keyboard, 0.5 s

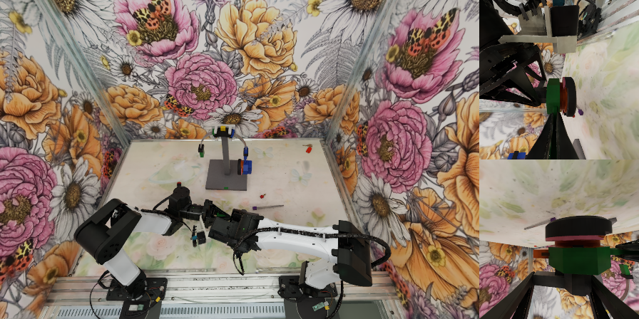R 32 725 342, 13 64 75, -96 -12 27, 72. L -53 754 347, 99 13 -11, -15 97 -17, 7. Camera 887, 0 77 64, 100 0 0

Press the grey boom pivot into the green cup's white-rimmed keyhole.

R> x35 L> x7
